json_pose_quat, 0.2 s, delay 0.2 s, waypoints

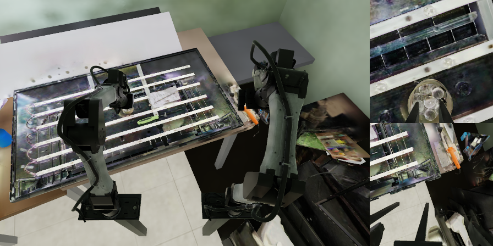R 273 -274 296, 43 0 -90, 2 -100 1, 92. L 459 227 43, 43 -3 -90, -3 -100 2, 20. Camera -171 -22 881, 53 -3 -85, -1 -100 2
{"right": {"position": [0.273, -0.274, 0.296], "rotation": [0.004, 0.975, 0.009, 0.221], "gripper": 0.092}, "left": {"position": [0.459, 0.227, 0.043], "rotation": [0.011, 0.976, -0.011, 0.219], "gripper": 0.020}}

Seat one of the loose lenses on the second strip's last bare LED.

{"right": {"position": [0.273, -0.275, 0.297]}, "left": {"position": [0.457, 0.226, 0.037], "rotation": [0.011, 0.975, -0.011, 0.220], "gripper": 0.022}}
